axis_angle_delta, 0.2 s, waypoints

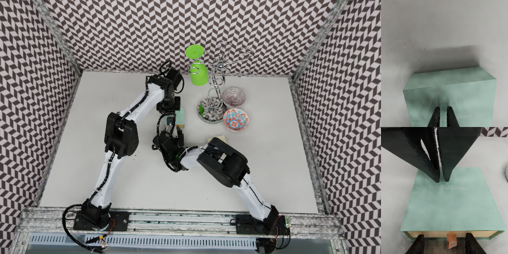R 400 58 19, 92 5 -40, 6 -100 2, 42. L 473 66 51, 15 -10 -98, -2 -99 10, 9. Camera -108 -13 962, 48 -1 -88, 2 -100 2

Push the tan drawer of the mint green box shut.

right position: -1.9 0.0 2.5; rotation: -0.52 -0.40 -0.75 0.6; gripper: 4.2
left position: -1.2 0.6 -2.7; rotation: 0.41 0.90 -0.12 4.5; gripper: 0.9
